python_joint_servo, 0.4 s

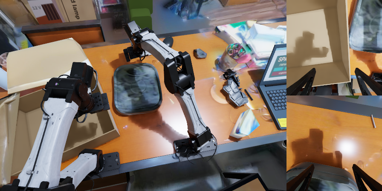R joints 22 139 125 -55 5 12, 525 -37 68, 37 6 -93, 15 -99 0, 95. L joints -14 67 69 -83 -2 -20, 193 188 189, 15 0 -99, 10 -100 1, 94. Camera -60 32 783, 42 -8 -90, -18 -98 0
right.servo_j([0.380, 2.422, 2.182, -0.956, 0.086, 0.203])
right.gripper.move(0.095)
left.servo_j([-0.253, 1.177, 1.202, -1.451, -0.042, -0.355])
left.gripper.move(0.094)

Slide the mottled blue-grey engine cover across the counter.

right.servo_j([0.412, 2.600, 2.415, -1.064, 0.148, 0.447])
left.servo_j([-0.282, 1.183, 0.981, -1.243, -0.091, -0.527])
left.gripper.move(0.095)
